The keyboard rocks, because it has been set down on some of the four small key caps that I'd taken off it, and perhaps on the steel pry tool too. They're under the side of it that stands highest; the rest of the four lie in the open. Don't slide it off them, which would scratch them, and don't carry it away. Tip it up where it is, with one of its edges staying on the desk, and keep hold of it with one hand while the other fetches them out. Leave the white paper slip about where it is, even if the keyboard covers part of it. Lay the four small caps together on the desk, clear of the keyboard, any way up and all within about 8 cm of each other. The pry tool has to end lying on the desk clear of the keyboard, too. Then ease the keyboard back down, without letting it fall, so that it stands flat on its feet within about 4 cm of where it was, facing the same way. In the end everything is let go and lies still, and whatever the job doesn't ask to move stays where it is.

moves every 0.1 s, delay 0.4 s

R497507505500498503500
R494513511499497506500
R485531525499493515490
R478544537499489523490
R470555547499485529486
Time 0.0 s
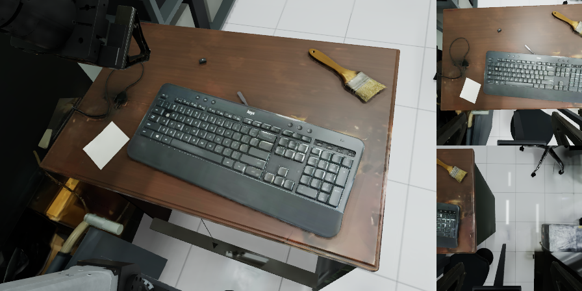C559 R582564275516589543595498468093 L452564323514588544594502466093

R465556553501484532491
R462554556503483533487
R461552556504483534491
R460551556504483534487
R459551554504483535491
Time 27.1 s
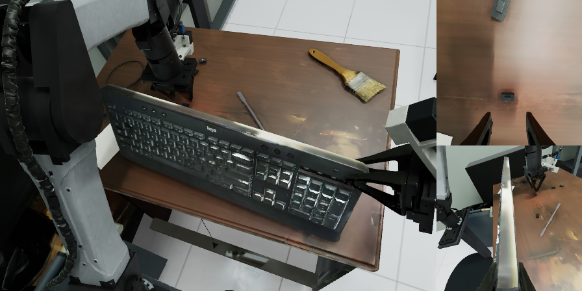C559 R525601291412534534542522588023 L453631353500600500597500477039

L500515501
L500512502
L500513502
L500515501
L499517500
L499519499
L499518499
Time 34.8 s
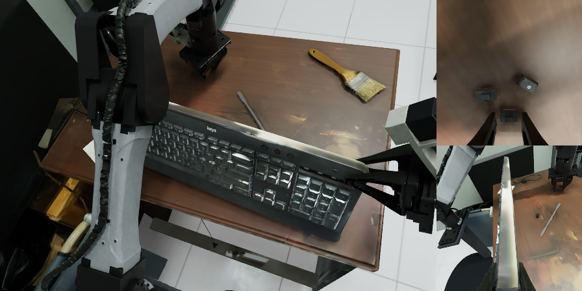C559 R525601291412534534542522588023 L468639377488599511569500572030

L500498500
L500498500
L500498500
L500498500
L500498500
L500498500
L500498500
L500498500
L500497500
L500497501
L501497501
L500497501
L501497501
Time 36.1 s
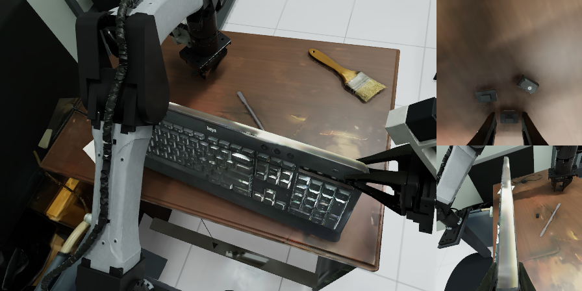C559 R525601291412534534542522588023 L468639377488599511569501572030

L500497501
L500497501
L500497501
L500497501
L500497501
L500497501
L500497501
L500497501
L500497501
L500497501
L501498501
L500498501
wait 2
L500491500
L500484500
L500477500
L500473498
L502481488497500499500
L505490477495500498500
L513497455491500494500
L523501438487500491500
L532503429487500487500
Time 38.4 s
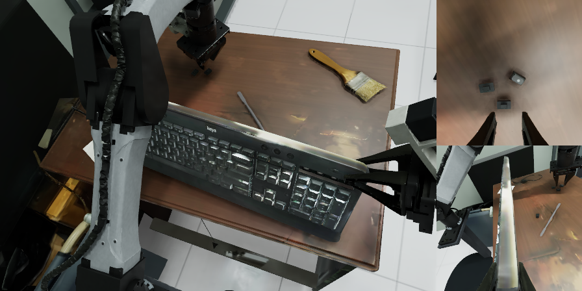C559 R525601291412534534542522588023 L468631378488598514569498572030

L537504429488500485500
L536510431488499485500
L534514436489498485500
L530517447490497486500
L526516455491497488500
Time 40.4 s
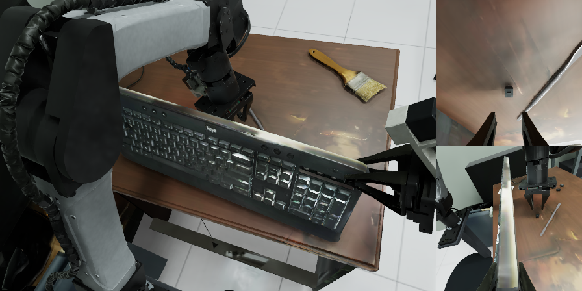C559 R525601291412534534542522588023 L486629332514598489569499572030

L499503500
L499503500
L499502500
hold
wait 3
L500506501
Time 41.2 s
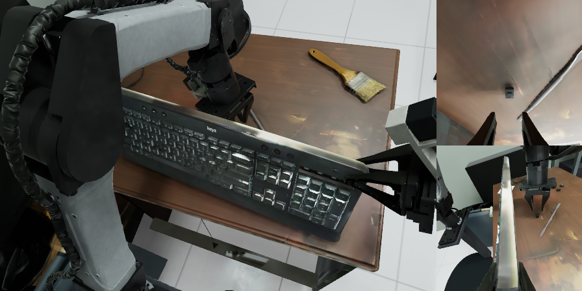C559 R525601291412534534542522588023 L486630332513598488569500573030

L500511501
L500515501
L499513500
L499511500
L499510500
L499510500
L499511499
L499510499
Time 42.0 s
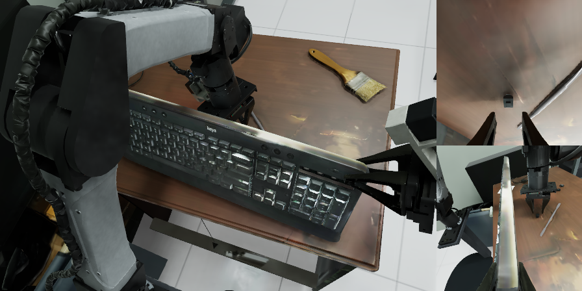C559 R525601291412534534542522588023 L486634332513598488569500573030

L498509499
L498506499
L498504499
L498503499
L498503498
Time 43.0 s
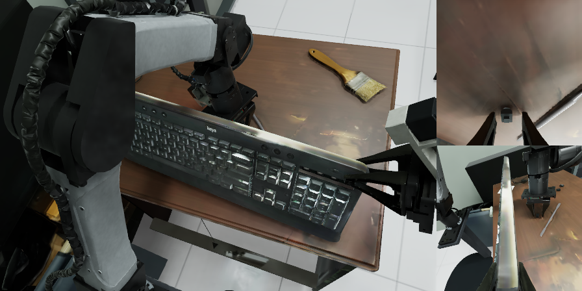C559 R525601291412534534542522588023 L486638332514598488569499573030

L500500500501501500475
L500500500501500500488
hold
hold
hold
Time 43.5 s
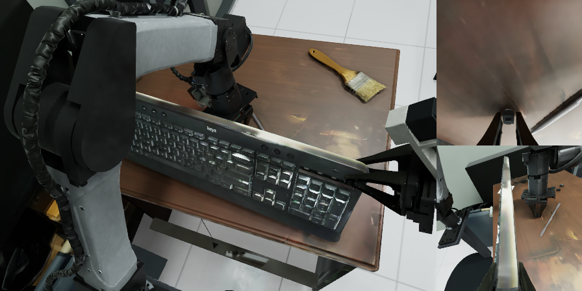C559 R525601291412534534542522588023 L486638332513598488569500573014

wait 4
L500493500
L500487500
L500480500
L500473500
L494471510502502501490
L490471521504504501490
L483474531506506502490
L474480536505507504490
L470488535503508506490
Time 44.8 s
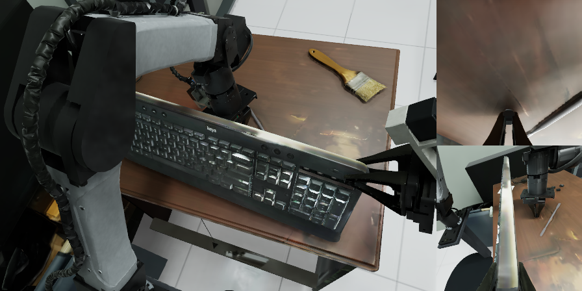C559 R525601291412534534542522588023 L486637331513598486569501572010

L469494534502509507490
L469495532502510507490
L470494531502510506490
L470494533503509506490
L469495534503509506490
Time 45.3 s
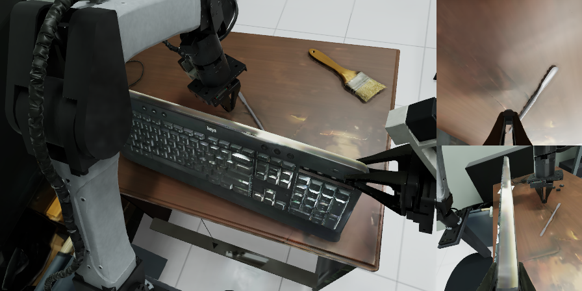C559 R525601291412534534542522588023 L481630344512599493573496568010

L471497533502509506490
L470498534502509506490
L471500531502508506490
L473500527501508506490
L477499519500506506490
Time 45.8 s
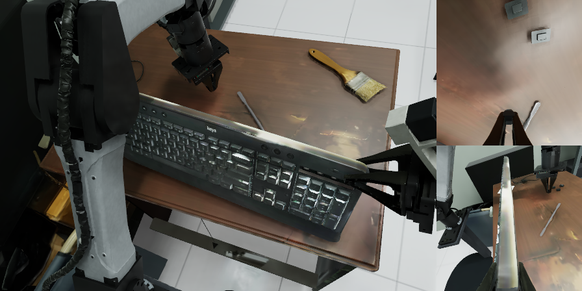C559 R525601291412534534542522588023 L471629359507600497580496560010

L483505511500505505490
L488510504499503504490
L491512502499502503490
L491515503
L491513503
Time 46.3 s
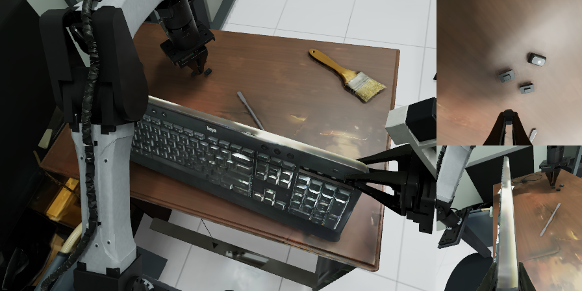C559 R525601291412534534542522588023 L463631371503600501584497554010

L492512503
L492511503
L493510503
L493510504
L493510505
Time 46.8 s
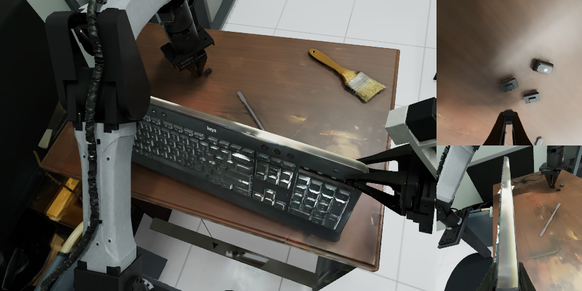C559 R525601291412534534542522588023 L462634371502600500586498551010

L493509504
L493508503
L493506502
L492504503
L493504502
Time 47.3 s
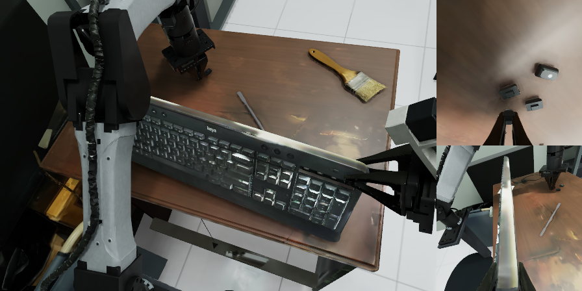C559 R525601291412534534542522588023 L462636371502600500586498551010

L493503503
L493503502
L495502501500500501515
L498500501500500501515
L499500501500500501513
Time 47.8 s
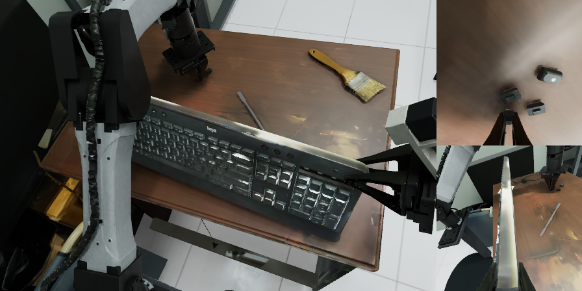C559 R525601291412534534542522588023 L461638372502600500586498551010

hold
L501498501
L501497501
L501497501
L501497501
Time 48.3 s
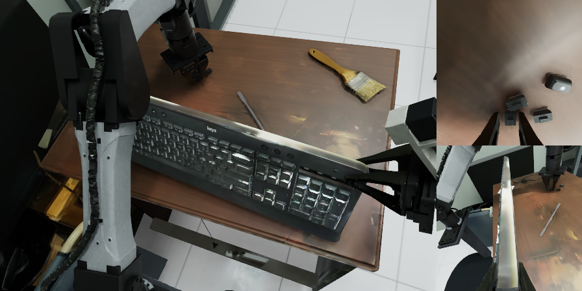C559 R525601291412534534542522588023 L460639372500600500586500552024

L501498500
hold
L501500498
L501500498
hold
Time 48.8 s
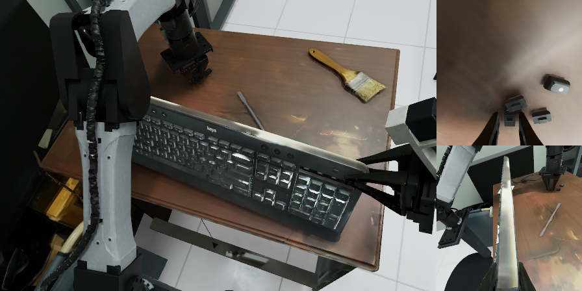C559 R525601291412534534542522588023 L460638372500600500586500552024

hold
hold
hold
L500493500
L500485500
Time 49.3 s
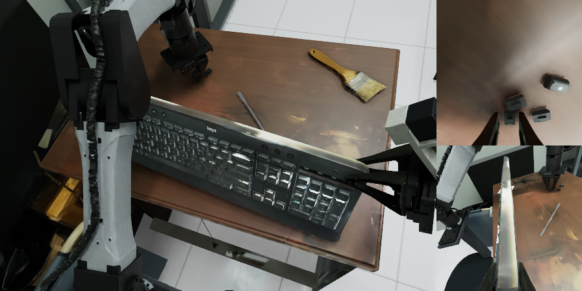C559 R525601291412534534542522588023 L460638372500600500586500552024

L500477500
L501473500
L506479492
L512486485499501500500
L527488469499502500500
L544482458501504499500
L558474455505505498500
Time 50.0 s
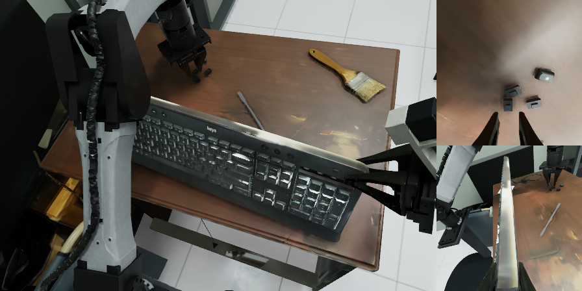C559 R525601291412534534542522588023 L460633373500600501586499552024

L564472459509505497500
L560481463509503496500
L553491464507501496500
L543497471506499496500
L537497477506498496500
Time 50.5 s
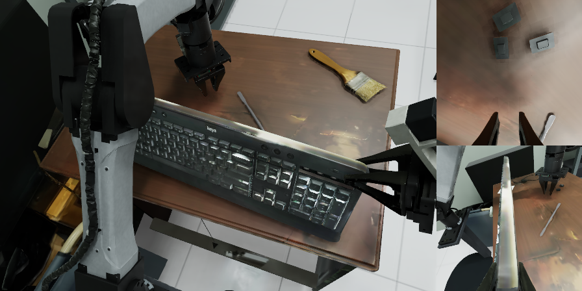C559 R525601291412534534542522588023 L472633356498600492589506545024

L527493487506498496500
L520489493506497495500
L512487499506497495500
L507487500505498496500
L506487501504498496500
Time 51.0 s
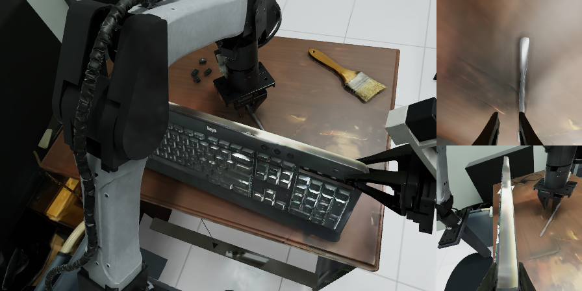C559 R525601291412534534542522588023 L491634341497600494592505539024

L505487501504499496500
L505487501504499496500
L505487501503499496500
L505489501503499497500
L504493500
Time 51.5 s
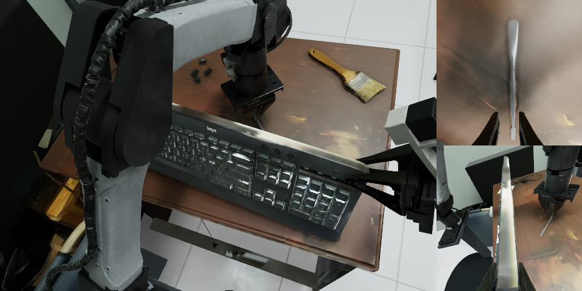C559 R525601291412534534542522588023 L493634339498600496591504541024

L503498499
L501501498
L500502499
hold
hold
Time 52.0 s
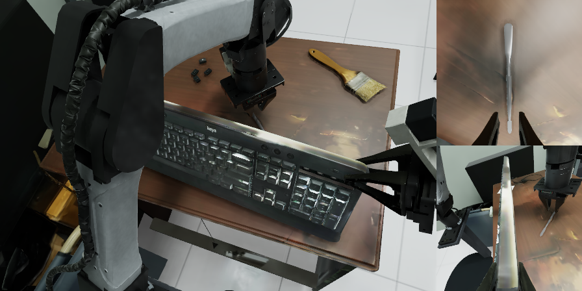C559 R525601291412534534542522588023 L494630340500600500591500542024

hold
L500508500
L500514500
L499518500500501500500
L500515501
L500515502
L501514502
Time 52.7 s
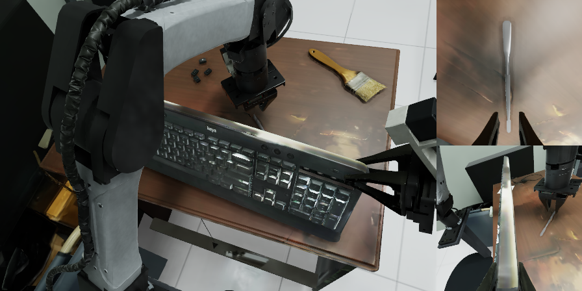C559 R525601291412534534542522588023 L495631340501600500591499542024

L500517501
L499518500
L499516500
L499517499
L498518499498501502500
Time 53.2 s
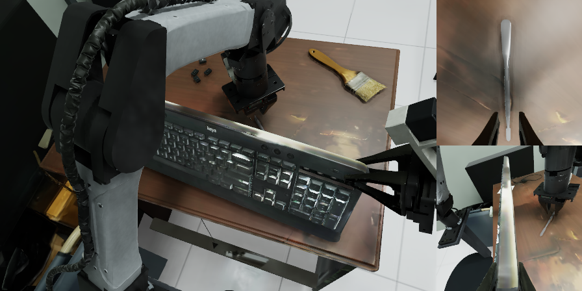C559 R525601291412534534542522588023 L495634340502600501591498542024

L498517498498501502500
L498516498497501502500
L498515498497501502500
L498514498497501502500
L498514498497501502500
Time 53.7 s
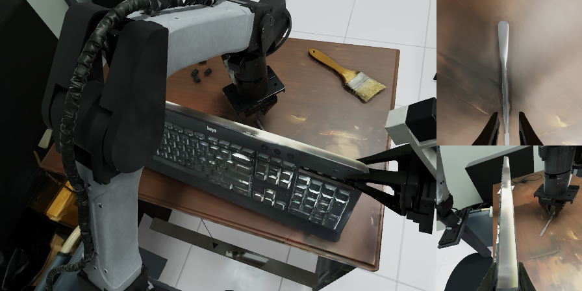C559 R525601291412534534542522588023 L495635340503600502591497542024

L498514498497501502500
L498512498498501502500
L499506500
L500501501500501500476
L500501501500501500476
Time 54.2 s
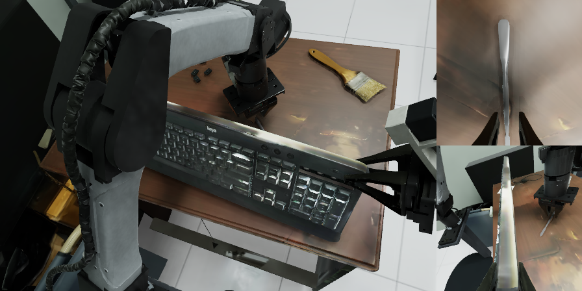C559 R525601291412534534542522588023 L495637340502600501591498542024

L500501501500501500491
L500501500500501500494
L500501500500500500494
L500501500500500500494
hold
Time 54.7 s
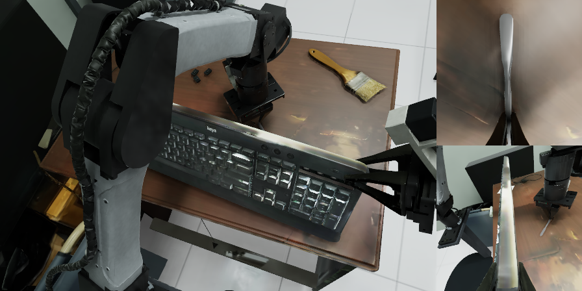C559 R525601291412534534542522588023 L495639339501600500591499542006

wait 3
L500492500
L500484500
L500475500
L500466500
L501467504501496500494
L502471507501492500494
L504473512501485500494
L505476516500478500494
L504483518499474500494
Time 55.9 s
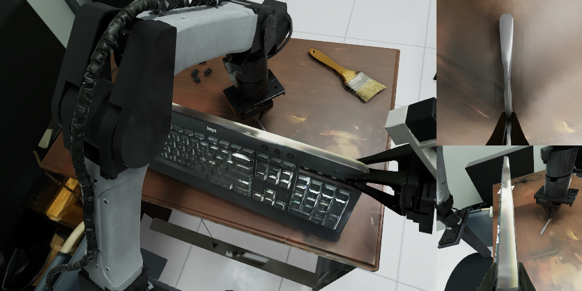C559 R525601291412534534542522588023 L495636340500600499591500541006

L502489516497471501494
L502493515496470502494
L502493519497469501494
L500497519497470501494
L498502517497471501494
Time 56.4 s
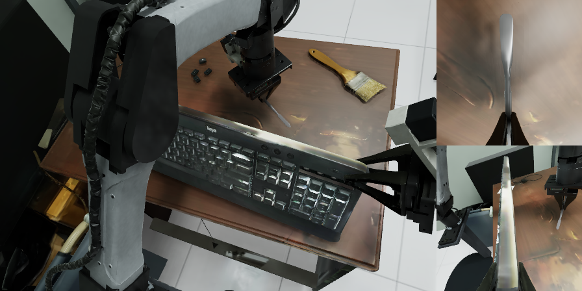C559 R525601291412534534542522588023 L499629347503600503583496556006

L494509509497478502494
L493512502497486502494
L492512499497491502494
L493511500498494501494
L494509501499495501494
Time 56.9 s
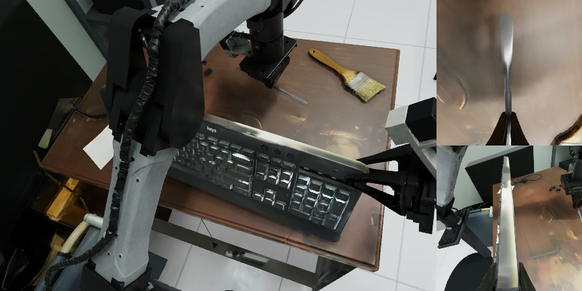C559 R525601291412534534542522588023 L504630356503600503561496579006

L494509500499496501494
L494508501500496501494
L494508501500497501494
L494508502500497501494
L495507503500497500494
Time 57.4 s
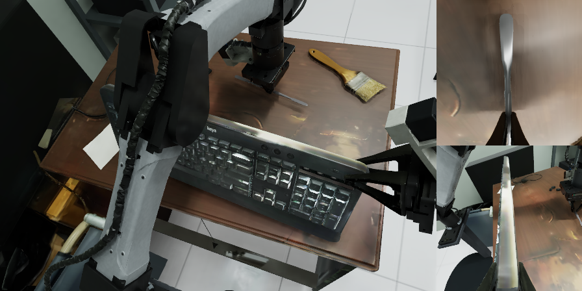C559 R525601291412534534542522588023 L504635356501600501556499583006

L495505503500497500494
L494504501499497501494
L494502501499497501494
L494501501499497501494
L494500501499497501494
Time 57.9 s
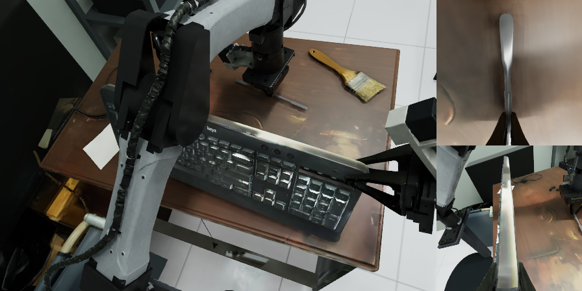C559 R525601291412534534542522588023 L504638356502600501555498583006

L494500501499497501494
L494500501
L495499500500498501520
L497498499500499501520
L499498499500500501516
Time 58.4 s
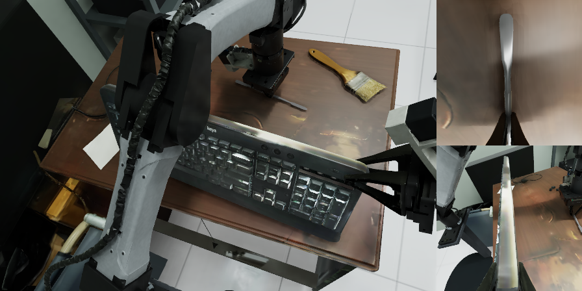C559 R525601291412534534542522588023 L504639356501600501555499583006

L499498498
L499498499
L499498499
hold
hold
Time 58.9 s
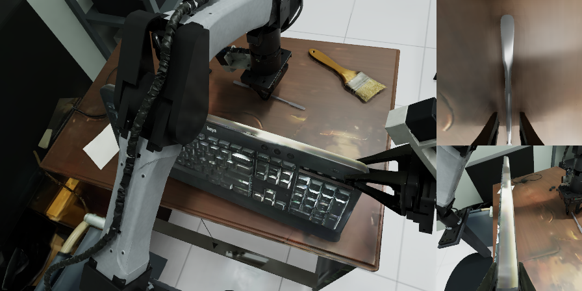C559 R525601291412534534542522588023 L503639356501600500553499585025

hold
hold
hold
hold
hold
L501498500
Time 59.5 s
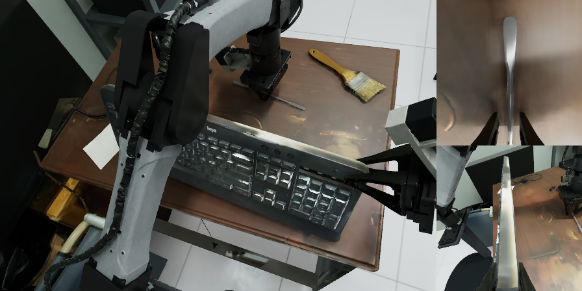C559 R525601291412534534542522588023 L502639356500600500553500585025

L501498500
L501498500
L501498501
L500498501
L500498501
L501498501
L501498500
L501498501
L500498501
L500498501
L501498501
L501498500
L501498501
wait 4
R501501503499500501505 L500491500
R503502505497500502500 L500483501
R506505512492500504500 L500475501
R508508518488500506500 L501470502
R511512523483500508500 L500469500502507500500
R511514525481499509500 L499471498503514502500
R511517525480499509500 L498472497505520503500
R511518523480499510500 L497471499506523504500
R510519520481499510500 L498471498507526504500
